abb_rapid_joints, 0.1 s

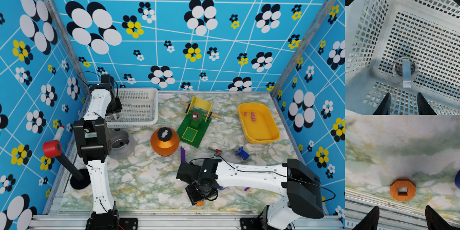R joints 68 96 63 -58 0 46, 106 -42 55, -1 0 -100, 37 -93 0, 65. L joints 6 128 117 -60 -5 -15, 509 378 100, 30 14 -94, 38 -92 -1, 39. Camera -126 86 876, 62 -2 -78, -1 -100 2
T_ROB_R: MoveAbsJ [68.1,95.7,63.3,-57.9,0.1,46.0], vmax, fine, tool0;
T_ROB_R: g_MoveTo 65.3;
T_ROB_L: MoveAbsJ [6.4,128.2,117.0,-59.9,-5.3,-15.0], vmax, fine, tool0;
T_ROB_L: g_MoveTo 39.1;

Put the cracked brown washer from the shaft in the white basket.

T_ROB_R: g_MoveTo 64.7;
T_ROB_L: MoveAbsJ [6.0,127.6,122.5,-66.4,-5.2,-16.2], vmax, fine, tool0;
T_ROB_L: g_MoveTo 40.3;
